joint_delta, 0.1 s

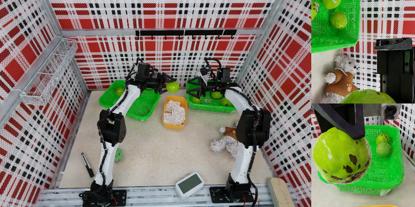R joints 1 117 102 -23 -72 -31, 489 -138 271, 23 95 -19, 96 -25 -9, 92. L joints -21 130 127 -24 53 -63, 508 -37 273, 20 -94 -28, 0 -29 96, 63. Camera -157 71 883, 65 -2 -76, -3 -100 0

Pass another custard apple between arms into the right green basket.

R501497503488497490501 L494516502499518496460
